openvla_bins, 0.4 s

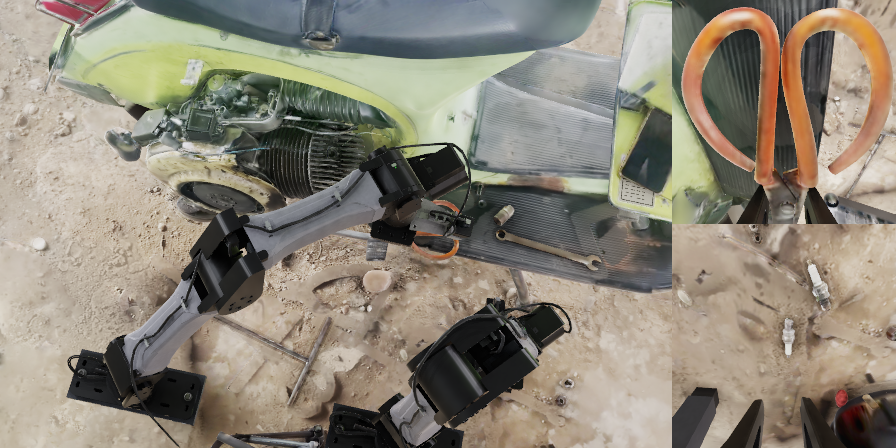R 251 259 1423, 0 35 94, 99 11 -4, 28. L 101 -6 1343, 9 18 98, -24 96 -15, 26. Camera 1559, 0 -35 -94

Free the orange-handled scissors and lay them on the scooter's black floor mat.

128 128 128 128 128 128 77 127 129 129 128 127 128 0
